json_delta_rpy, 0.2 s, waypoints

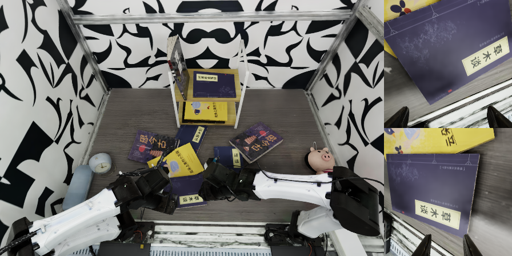R 130 18 71, 13 48 -87, 21 -87 -45, 34. L 93 168 74, 14 -29 -95, -27 -93 25, 87. Camera -122 45 873, 57 3 -82, 2 -100 -2

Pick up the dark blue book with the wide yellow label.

{"right": {"position": {"x": -0.6, "y": -0.1, "z": -3.0}, "rotation": {"roll": -0.2, "pitch": 0.0, "yaw": 0.3}, "grip": 0.38}, "left": {"position": {"x": -0.1, "y": -0.5, "z": -2.5}, "rotation": {"roll": -0.1, "pitch": 0.1, "yaw": 0.0}, "grip": 0.97}}
